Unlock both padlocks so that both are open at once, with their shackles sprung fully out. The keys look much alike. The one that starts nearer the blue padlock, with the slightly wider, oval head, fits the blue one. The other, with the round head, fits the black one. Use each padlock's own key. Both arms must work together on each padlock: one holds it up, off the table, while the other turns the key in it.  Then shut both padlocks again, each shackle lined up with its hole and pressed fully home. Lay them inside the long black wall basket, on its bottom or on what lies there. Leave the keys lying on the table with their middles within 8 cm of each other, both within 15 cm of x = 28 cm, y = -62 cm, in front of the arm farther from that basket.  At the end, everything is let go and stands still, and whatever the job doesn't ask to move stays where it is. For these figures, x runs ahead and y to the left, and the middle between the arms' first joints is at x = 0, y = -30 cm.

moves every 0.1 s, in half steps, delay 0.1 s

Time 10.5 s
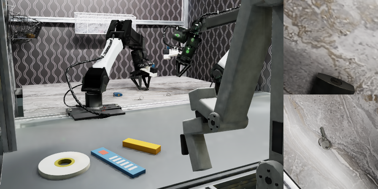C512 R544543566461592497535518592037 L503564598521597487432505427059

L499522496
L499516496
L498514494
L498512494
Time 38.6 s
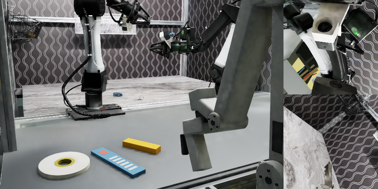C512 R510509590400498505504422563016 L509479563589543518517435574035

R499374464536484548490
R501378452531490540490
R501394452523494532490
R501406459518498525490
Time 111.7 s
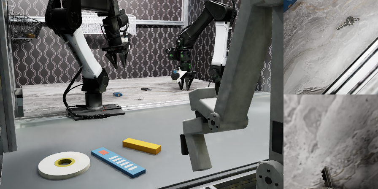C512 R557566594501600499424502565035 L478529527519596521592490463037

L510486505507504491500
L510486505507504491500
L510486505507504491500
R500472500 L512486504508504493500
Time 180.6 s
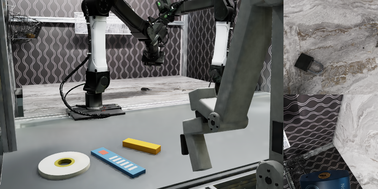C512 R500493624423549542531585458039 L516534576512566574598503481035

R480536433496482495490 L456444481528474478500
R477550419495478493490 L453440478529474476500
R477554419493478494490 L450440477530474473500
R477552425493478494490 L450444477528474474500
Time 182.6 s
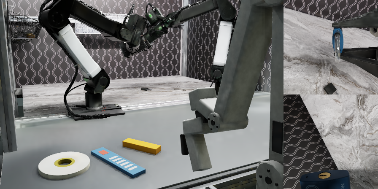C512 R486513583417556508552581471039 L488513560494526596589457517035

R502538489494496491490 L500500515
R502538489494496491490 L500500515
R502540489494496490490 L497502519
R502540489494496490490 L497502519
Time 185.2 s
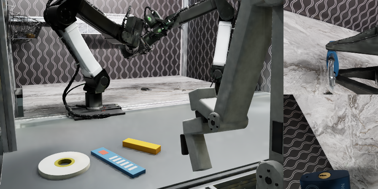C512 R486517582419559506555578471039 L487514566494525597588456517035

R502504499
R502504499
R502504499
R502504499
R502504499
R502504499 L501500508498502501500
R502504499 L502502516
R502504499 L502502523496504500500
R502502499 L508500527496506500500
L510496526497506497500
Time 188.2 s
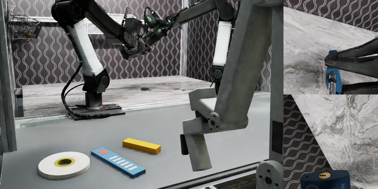C512 R486518582420559505556578471039 L487516574497529596588456516035

hold
hold
hold
L500500500500500500465
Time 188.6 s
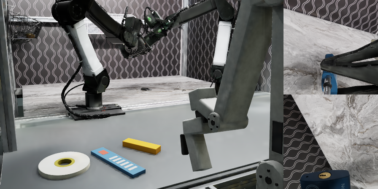C512 R486518582420559505556578471039 L487515574497528596588455515035

L500500500500500500465
L500500500500500500486
hold
hold
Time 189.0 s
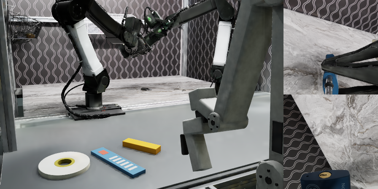C512 R486518582420559505556578471039 L487515574497528596588456516005

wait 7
R499496492498498501490 L501502504500502504496
R497494486496496501490 L500504506499502509496
R496492478497492503490 L499506509499502513496
R493488471495490504490 L498508511499502513496
R490484463494486507490 L494508513498502516496
R487480456492484507490 L494508513498502516496
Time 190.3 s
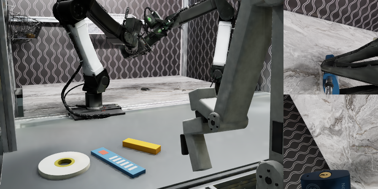C512 R487518582420560506556578471039 L487516575497528596590460515005

R486480454492484507490 L494508511498502511496
R487478449491482510490 L495508509498500505496
R486478448491480510490 L495508509497496499496
R484478444489478511490 L494508507499496496496
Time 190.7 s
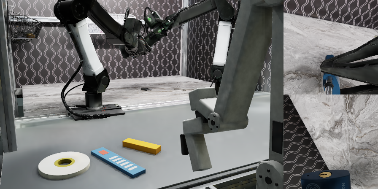C512 R487518583421560508556578471039 L487516576497528596592464513005

R484476442489478511490 L492508507497494493496
R485476439489478511490 L492508507498494490496
R484474437489476511490 L492508507499492487496
R483474436489476511490 L492508507499492486496
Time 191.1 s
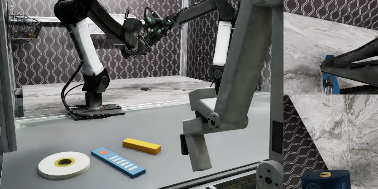C512 R487518583421561509556578472039 L487516576498528596591462514005

R483474434487474511490 L492510507499492486496
R482472432487474511490 L490510508497492486496
R481472430487474511490 L490510506497492486496
R480472428487472511490 L490510506497492486496
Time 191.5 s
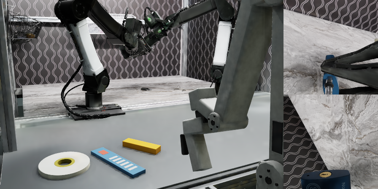C512 R487518583421561509556578472039 L488516576498528596589456515005

R482470426485472512490 L490512506497490486496
R481470424485472512490 L488512507497490486496
R480470422485470512490 L488512507497490488496
R481470424485470512490 L488512507497494497496
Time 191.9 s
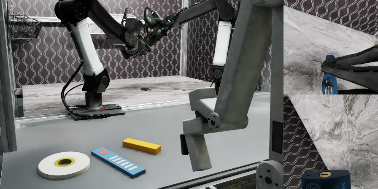C512 R487518583421561509556578472039 L488516577498528596585451516005

R481470424485470512490 L488512507497496508496
R482470426485472512490 L487512505497498514496
R484470431485472512490 L489510504497500519496
R484470431485472512490 L491510504497500519496
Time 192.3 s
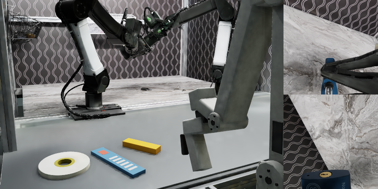C512 R487518582421561508556578472038 L487516577497528596585450517005

R484472431485472512490 L491510504496500517496
R484472431485472512490 L491512504496500517496
R486472430485472512490 L493512503495500515496
R486472430485472510490 L493512503495500515496
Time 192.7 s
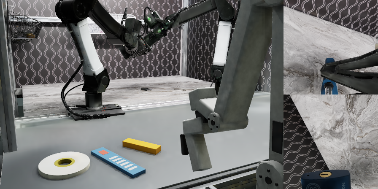C512 R486518582420560508556578472038 L487516577497528596586451517005

R486474430485472510490 L492512501495500515496
R486474430485472510490 L492512501495500515496
R486474430485472510490 L493512503495500515496
R488478442487476510490 L494510500496500512496
R490482452488482507490 L496508500497500508496
R492486464490486506490 L497506499498500505496
R495488472490488506490 L497504499
R494490474491488506490 L497504499497500503496
R496492480491492504490 L499502496498500501496
R499494486491494504490 L499502496
R498496490493496503490 L500500496499500498496
R500498494493496503490
R499498492493496503490 L497500497
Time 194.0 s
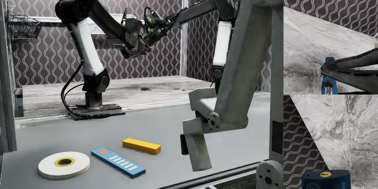C512 R487518583421560509556578472038 L487516577498528596585451516005

R497496488493496503490 L494500496
R497498486493496503490 L494498496
R498498490494498502490 L494498496
R497498488494498502490 L494498496
R497498488494498502490 L494498496
R497498488494498502490 L494498496
R497498488494498502490 L494498496
R497498488494498502490 L494498496
R498498490494498502490 L494498496
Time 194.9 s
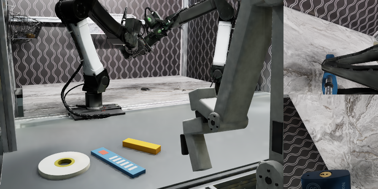C512 R487518584421560510556578472038 L488516577498528596585450516005

R498498490494498502490 L495498498
R497498493 L495498498
R497498493 L496500500
R497498493 L494500500
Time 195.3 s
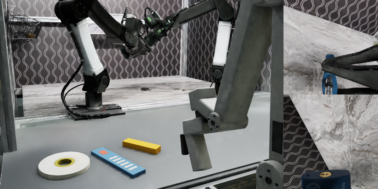C512 R487518584421560509556578471038 L488516577498528596586451516005

R498498494 L494500500
R498498494 L496500500
R497498493 L496498500
R497498493 L496500500
R497498493 L494498500
R498498494 L494500500
R497498493 L496500500
R498498494 L496500500
R498498494 L496500500
R498498494 L496500500
R498498494 L496500500
R498498494 L496500500
R498498494 L496500500
R498498494 L496500500
R498500494 L496500500
R495492476494492502490 L493504503499496498496
R492488462493488505490 L493508503
R490486452491484506490 L491510506
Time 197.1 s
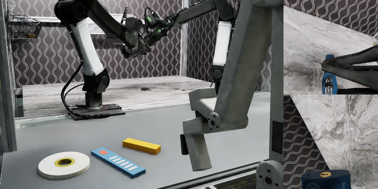C512 R487518584420560509555578471038 L487515577498528596585450517005

R491486454491484506490 L495510504
R492484452491482506490 L495512504499498498496
R492482447490480506490 L496514506
R491480443490478506490 L496514506
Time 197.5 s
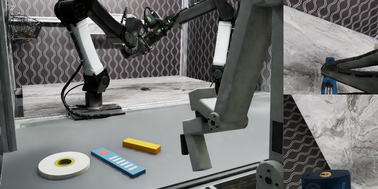C512 R486518582420559507555578472038 L487516576496528596585450518005

R492478441490476506490 L496516506497498499496
R490476437488476509490 L497516508
R489474433488474509490 L497516508
R489474429488472509490 L497518508
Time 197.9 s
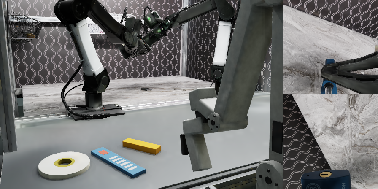C512 R486518581420559507555579472038 L486516576496528596584450519005

R489474429488472509490 L497518508
R489474429488472509490 L497518508
R489474429488472509490 L497518508497500503496
R489474429488472509490 L497518508496500506496
R489474429488472509490 L497518508497502508496
R489474429488472509490 L497518508495502510496
R489474429488472509490 L497518508496502512496
R489472429488472509490 L497518508497502508496
R489474429488472509490 L497518508496500501496
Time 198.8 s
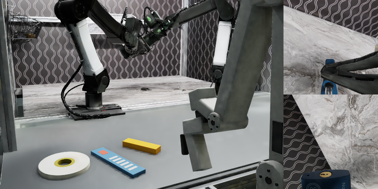C512 R486518581420559507555579472038 L486516576496528596585451518005

R489474429488472509490 L497518508
R489472429488472509490 L497518508
R489472429488472509490 L497518508
R489474429488472509490 L497518508
R489474429488472509490 L497518508
R489474429488472509490 L497518508
R489474429488472509490 L497518508
R489474429488472509490 L497518508
R493478443490476508490 L498516507
R495482455491482506490 L500512506498502501496
R498486467493486505490 L501510504
R499490477493490503490 L503508503
R500492478494490502490 L503508503500502500496
R501494487494494502490 L503506503
R503496492494496502490 L505504502
R503498497496498500490 L505504502501504497496
R505500502 L505502502
R505500502 L505502502
R506502504497500499490 L507502502
R506504509 L506502500
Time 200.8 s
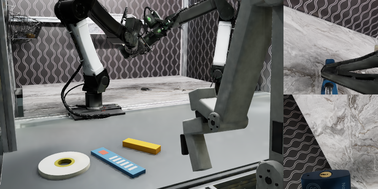C512 R486517581419559506555578472038 L486516576496528596585451518005

R506504510499504498490 L506500500
R507506512 L506500500
R507504512 L504500500
R507506512 L504500500
R507506512 L504500500
R507506512 L504500500
R507504512
R507504512 L504500500
R506504510
R506504510 L504500500
R506504510
R506504509
R506504509 L504500500
R506506509
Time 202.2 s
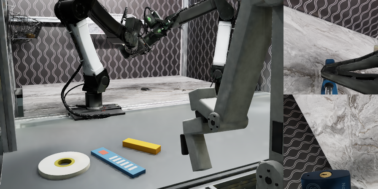C512 R486517581419559505555578472038 L486516576496528596585450518005

R506504509
R505504507
R505506507
R505506507
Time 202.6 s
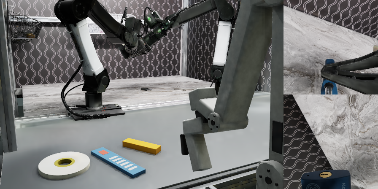C512 R486517581419559505555578471038 L487516577496528596585450518005

R505506507
R505506507
R505504507
R505504507
R503504507
R503504507
R503504507
R503504507
R503504507
R501502504 L500500500
R503502501 L500500500
R502500499500500500490 L499502503
R500498496
R500500496500500500529
R500500496500500500529
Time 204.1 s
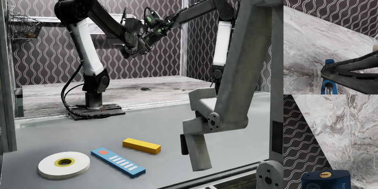C512 R486518582419559505555578471039 L487516577497528596585450517005

R500500496500498500525
R500500496 L494506500
R516490496506496500500 L493508498496496506496
R529480497508496499500 L491508499496496506496
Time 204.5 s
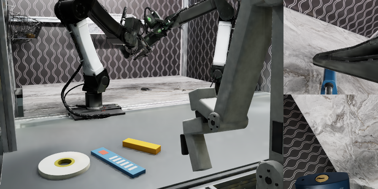C512 R486518581419559504555577467065 L488515577499527596584448515005

R548468496508496499500 L491508499496496506496
R560462494507496497500 L491510499496496506496
R548478490509494494500 L466492496492490507496
R531500490508494493500 L441476493489484511496
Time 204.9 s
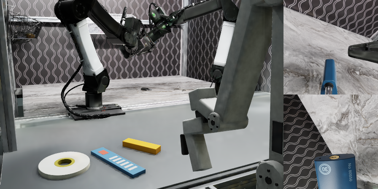C512 R491511582417556505552579466065 L488515577499527596584448515005

R515516490507492491500 L423458489488480513496
R513530495513486484493 L417438490490478513496
R517536500519480482493 L416440488486480514496
R519542503524476478495 L414452484483480517496
